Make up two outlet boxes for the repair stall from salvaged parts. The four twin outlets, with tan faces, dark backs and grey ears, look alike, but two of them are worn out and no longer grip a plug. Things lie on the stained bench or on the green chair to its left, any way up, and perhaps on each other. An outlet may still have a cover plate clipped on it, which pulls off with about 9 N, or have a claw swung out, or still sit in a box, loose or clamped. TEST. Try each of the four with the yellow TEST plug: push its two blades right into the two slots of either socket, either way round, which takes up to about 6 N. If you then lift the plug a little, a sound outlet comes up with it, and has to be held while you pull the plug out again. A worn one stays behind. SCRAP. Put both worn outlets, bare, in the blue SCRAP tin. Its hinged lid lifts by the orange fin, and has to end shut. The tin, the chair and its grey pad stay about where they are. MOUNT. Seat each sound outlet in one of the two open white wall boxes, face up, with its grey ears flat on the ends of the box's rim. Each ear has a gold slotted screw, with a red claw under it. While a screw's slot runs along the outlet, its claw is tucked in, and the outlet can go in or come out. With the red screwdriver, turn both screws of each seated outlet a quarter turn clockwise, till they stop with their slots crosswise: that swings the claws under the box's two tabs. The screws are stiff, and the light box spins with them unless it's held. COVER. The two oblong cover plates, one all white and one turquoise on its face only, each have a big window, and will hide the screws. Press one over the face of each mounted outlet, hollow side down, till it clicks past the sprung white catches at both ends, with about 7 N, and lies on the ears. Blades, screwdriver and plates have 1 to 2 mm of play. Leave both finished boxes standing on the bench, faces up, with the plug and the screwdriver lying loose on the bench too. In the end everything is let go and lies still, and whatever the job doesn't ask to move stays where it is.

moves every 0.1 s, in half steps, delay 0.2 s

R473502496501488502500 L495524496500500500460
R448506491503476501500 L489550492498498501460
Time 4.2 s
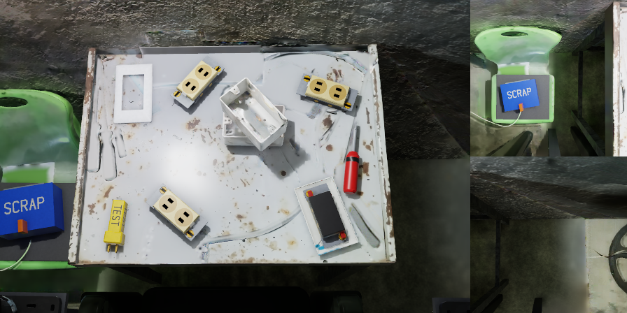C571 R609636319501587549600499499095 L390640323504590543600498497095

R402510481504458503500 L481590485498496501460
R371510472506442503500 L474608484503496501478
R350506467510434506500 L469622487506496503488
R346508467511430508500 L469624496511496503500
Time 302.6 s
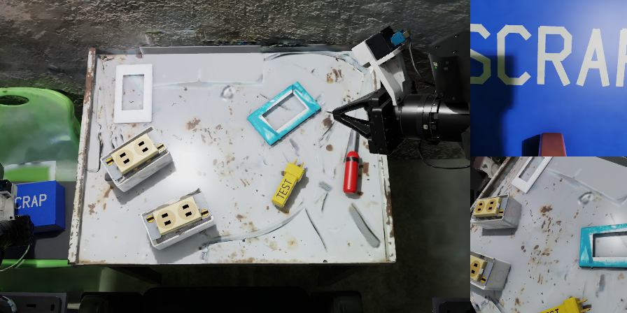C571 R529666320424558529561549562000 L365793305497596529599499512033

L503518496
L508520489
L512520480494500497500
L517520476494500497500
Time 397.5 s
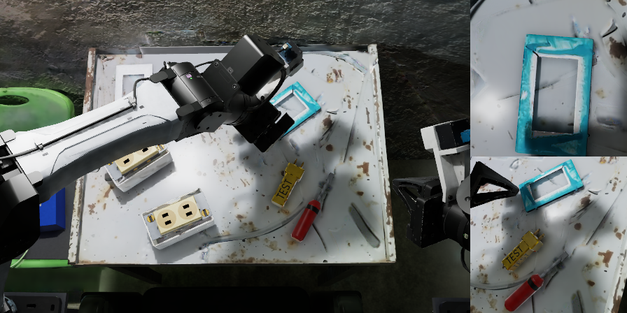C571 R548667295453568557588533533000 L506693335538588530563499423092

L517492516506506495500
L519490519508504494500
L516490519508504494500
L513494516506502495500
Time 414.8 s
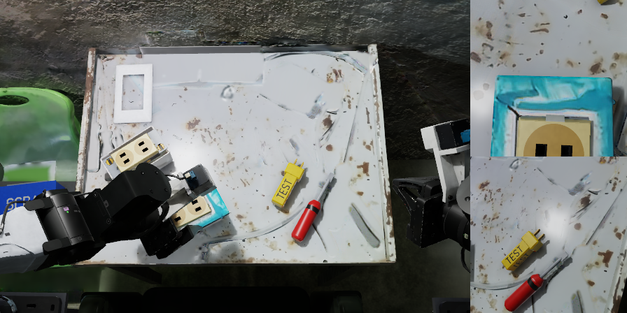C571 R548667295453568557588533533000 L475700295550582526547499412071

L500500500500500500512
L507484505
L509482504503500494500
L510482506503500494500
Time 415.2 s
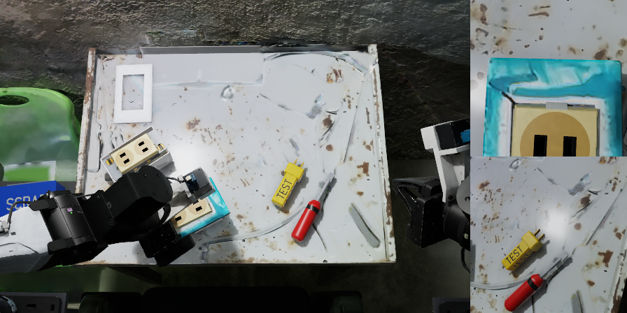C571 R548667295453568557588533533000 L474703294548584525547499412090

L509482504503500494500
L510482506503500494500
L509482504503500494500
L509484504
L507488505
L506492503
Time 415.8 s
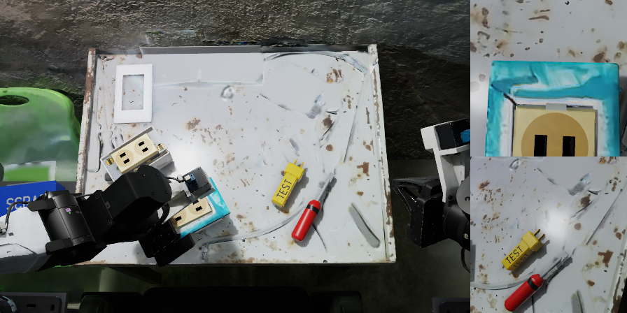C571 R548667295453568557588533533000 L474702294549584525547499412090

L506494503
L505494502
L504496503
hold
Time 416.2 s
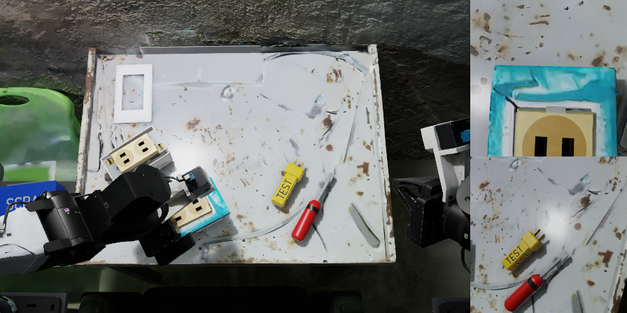C571 R548667295453568557588533533000 L474701294549583526547499412090

hold
hold
L500484500
L500468500
L497454499
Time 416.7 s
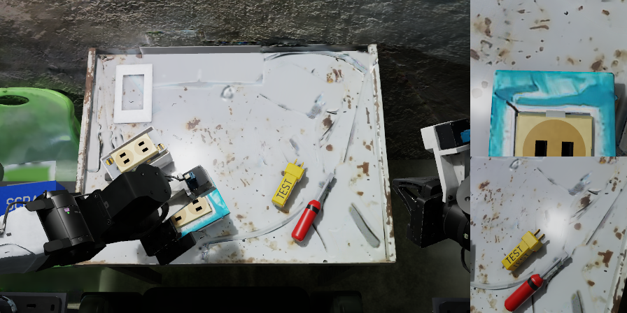C571 R548667295453568557588533533000 L475700294550583526547499412090

L491454496
L478456493496498509500
L471458492495496512500
L455472521493478513500
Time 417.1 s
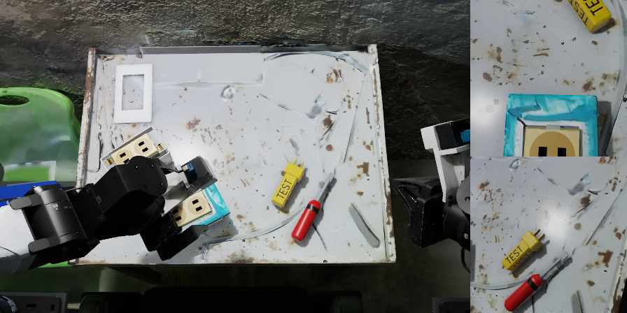C571 R548667295453568557588533533000 L477690295554580528547500412090

L442488548490460512500
L419504591487436514500
L407506616487418514500
L403504631487408514500
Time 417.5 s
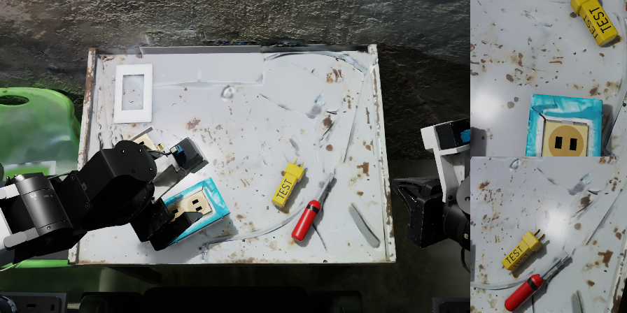C571 R548667295453568557588533533000 L472683302549580534559498420090

L402510632485404515500
L400526628485404515500
L398538625484404513500
L410564600484418513500
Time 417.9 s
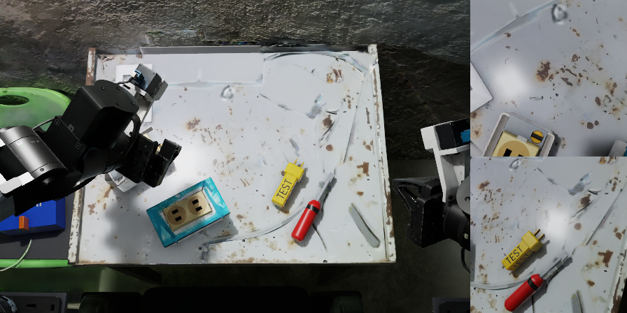C571 R548667295453568557588533533000 L460679326528582549590495456090

L420582580486430512500
L440582549488448511500
L453568535491460509500
L470538525497474506500
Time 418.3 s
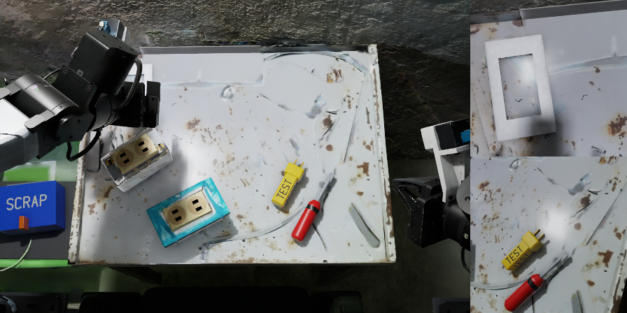C571 R548667295453568557588533533000 L449688340507586550600497491090

L480520517501484506500
L482516509501490506500
L482518505497494508500
L482520500497494508500
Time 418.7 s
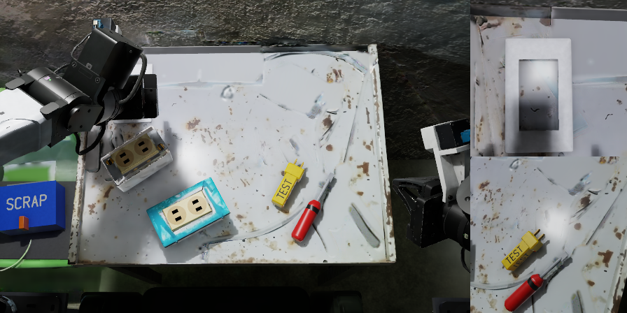C571 R548667295453568557588533533000 L448690343503586550600496500090

L482520500496496509500
L484520499496496509500
L486518498495498507500
L491510496
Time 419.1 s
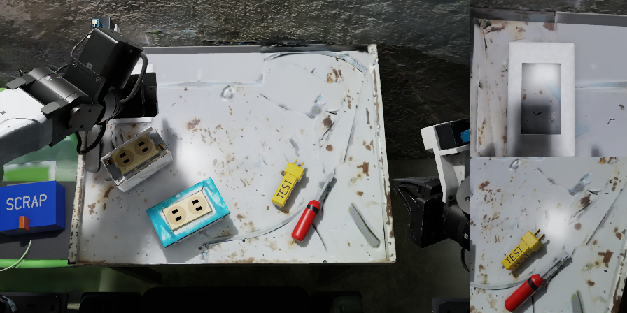C571 R548667295453568557588533533000 L447691344501586550600498502090

L494504497
L497502495
L498502496
hold
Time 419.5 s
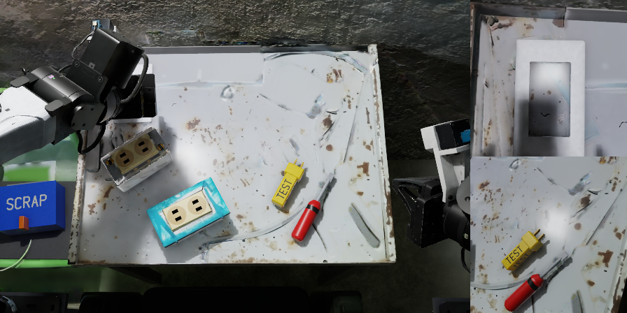C571 R548667295453568557588533533000 L446693344499587549600500502090

hold
hold
hold
L501518511
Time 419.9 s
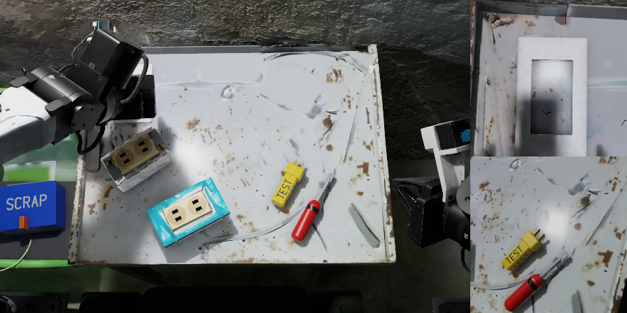C571 R548667295453568557588533533000 L445693343499587549600500502090

L499538521
L500556531
L503562537
L507546526
L507540523504502495500
L510534520503504494500
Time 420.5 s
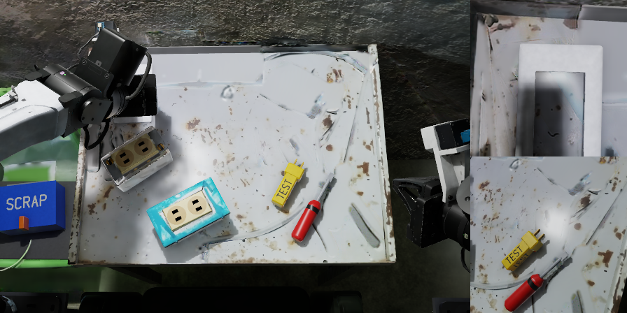C571 R548667295453568557588533533000 L444702348496588548600502504090

L507538519502502495500
L505538513
L506530508
L507524505500504496500
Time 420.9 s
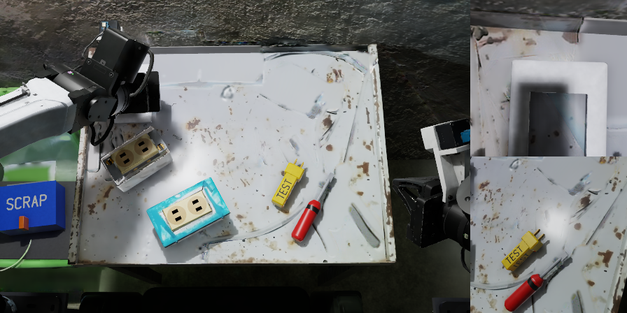C571 R548667295453568557588533533000 L444706351496587549600502504090

L507522505500504496500
L507524505
L507528505
L507528505
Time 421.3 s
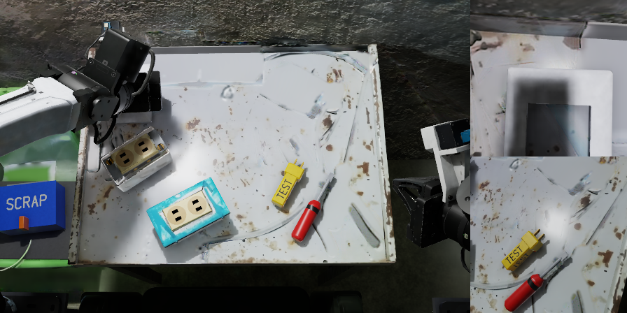C571 R548667295453568557588533533000 L444708353497587549600501504090

L507520505
L508512503
L508506503502504495500
L509506500500504496500
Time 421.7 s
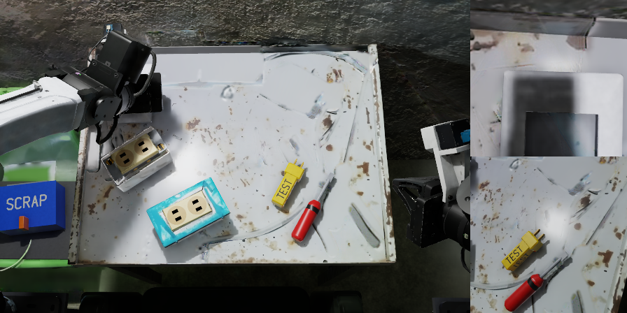C571 R548667295453568557588533533000 L444711354496587549600502504090

L508506498
L507508496
L505508497
L503508496
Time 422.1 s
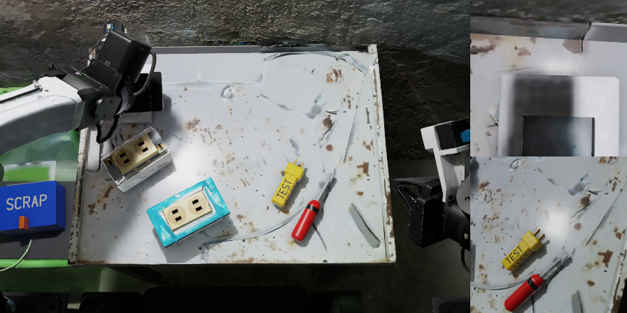C571 R548667295453568557588533533000 L445711354498587549600501503090

L500508496
L497508495
L498504496
hold
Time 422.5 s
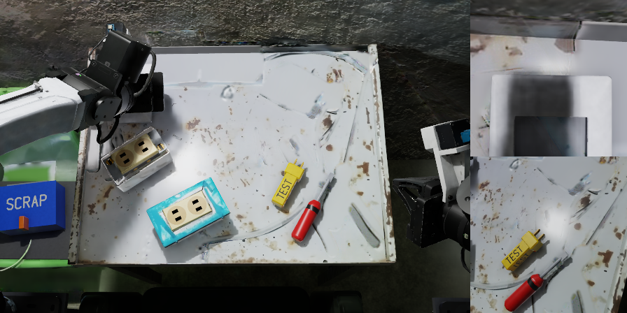C571 R548667295453568557588533533000 L446711354499587549600499502090

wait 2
L500500500500500500495
L498500501500500500495
L498500501500500500490
L500500500500500500490
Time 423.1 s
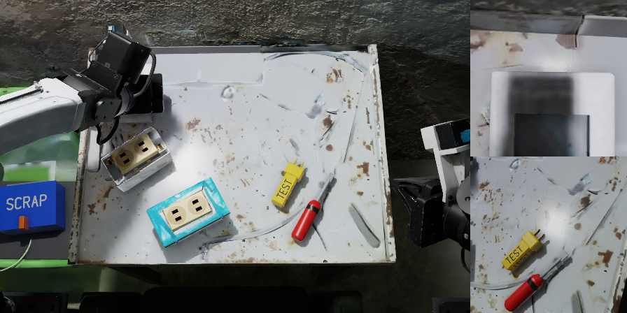C571 R548667295453568557588533533000 L445712354499587549600500502085

L500500500500500500490
L500500500500500500490
L500500500500500500490
L500500500500500500490
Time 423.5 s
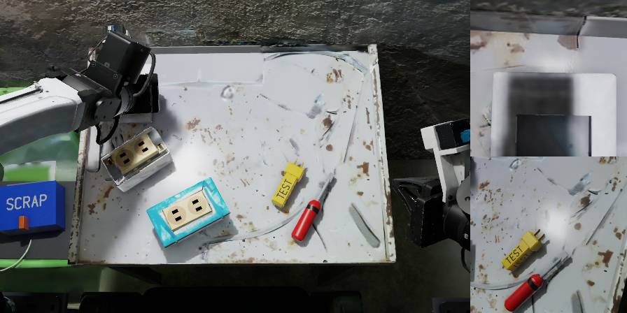C571 R548667295453568557588533533000 L445712354499587549600500502071

L500500500500500500495
L500500500500500500495
L500500500500500500495
L500500500500500500505
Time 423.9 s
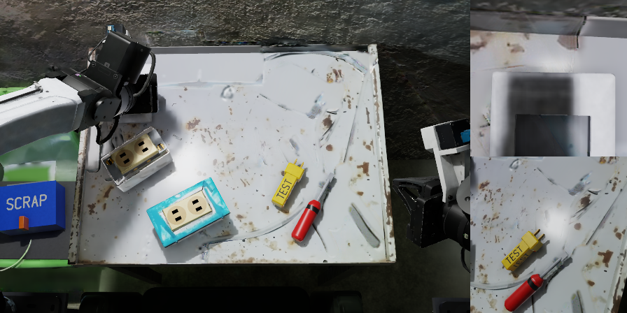C571 R548667295453568557588533533000 L445712354499587549600500502071

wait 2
L500488500
L500478500
L500456500
L500436500
L500410496500504500500
L502388495504506498500
L503382476507522496500
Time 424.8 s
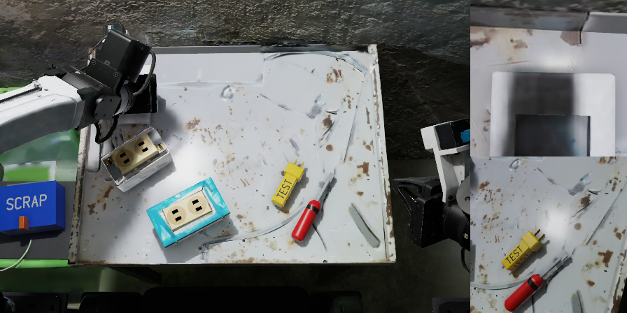C571 R548667295453568557588533533000 L445710352498589546600502502071

L501390454507538496500
L497410429503554496500
L496430414500562500500
L497448403498572501500
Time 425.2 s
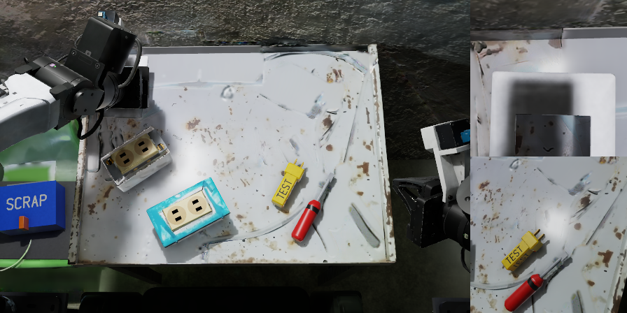C571 R548667295453568557588533533000 L445694348506587549599500488071

L500456396500580500500
L501472389500586500500
L503486388502588499500
L507502395501584497500
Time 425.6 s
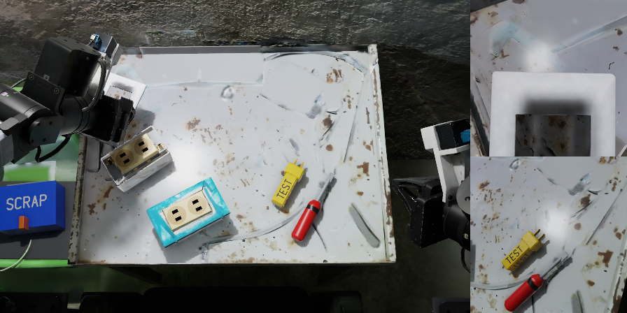C571 R548667295453568557588533533000 L442689332521588543589500455071

L508510402501580497500
L509506426503566496500
L510500441503554494500
L511490465505534493500
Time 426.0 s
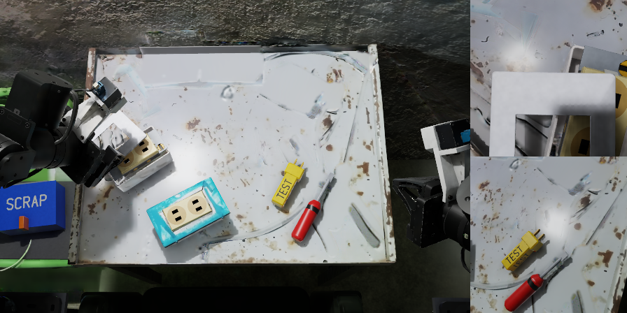C571 R548667295453568557588533533000 L441693317534589530566500425071

L512484480505522493500
L511482490505512493500
L510482493503508494500
L508482494503506494500
